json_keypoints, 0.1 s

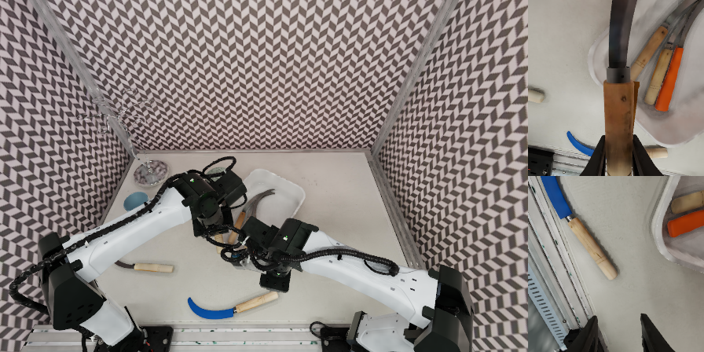R 135 -73 155, 2 12 -99, 98 -18 -1, 36. L 260 88 178, 19 6 -98, 26 -97 -1, 23. Camera -41 -58 798, 63 1 -78, 0 -100 -1
{"right": {"points": [133.5, -87.7, 274.5, 107.8, -68.1, 155.6, 162.9, -78.2, 155.2]}, "left": {"points": [237.3, 80.8, 295.7, 265.7, 67.0, 178.0, 254.7, 108.3, 178.2]}}

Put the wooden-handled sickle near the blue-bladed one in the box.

{"right": {"points": [110.2, -71.1, 265.1, 87.7, -51.7, 145.6, 143.0, -53.8, 147.7]}, "left": {"points": [259.6, 66.4, 295.9, 286.6, 57.1, 178.9, 283.7, 77.3, 178.4]}}
